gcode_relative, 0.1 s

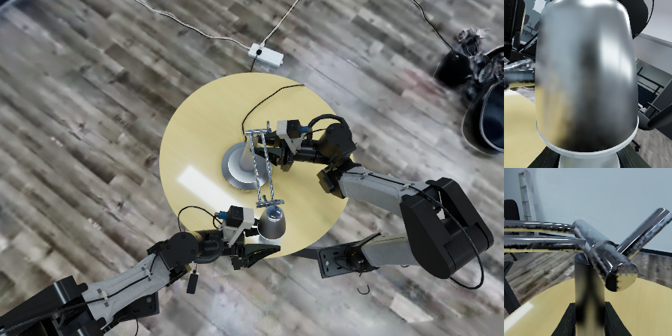R 316 -79 183, 28 96 -3, 96 -29 -4, 27. L 94 -75 199, -10 -99 9, -88 13 45, 47. Camera 97 21 775, 26 -13 -96, -18 -98 8

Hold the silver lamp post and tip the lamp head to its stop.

T1 G91 G1 X0.0 Y0.0 Z0.0 A0.0 B0.0 C0.0 S0.0
T2 G91 G1 X-0.7 Y-0.1 Z7.7 A0.0 B4.1 C0.2 S4.0
